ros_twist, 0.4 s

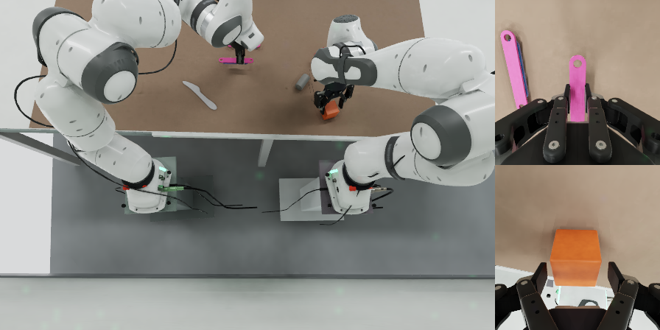R 228 -314 43, -41 -13 -90, 33 -94 -2, 74. L 425 33 62, 2 -2 -100, -100 1 -2, 21. Camera -216 12 1028, 22 -1 -97, 1 -100 1

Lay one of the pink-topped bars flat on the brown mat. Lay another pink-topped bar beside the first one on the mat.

right_twist: {linear: {x: 0.000, y: 0.001, z: 0.000}, angular: {x: 0.00, y: 0.00, z: 0.00}}
right_gripper: {position: 0.074}
left_twist: {linear: {x: 0.074, y: -0.044, z: -0.015}, angular: {x: 0.00, y: 0.00, z: 0.01}}
left_gripper: {position: 0.000}
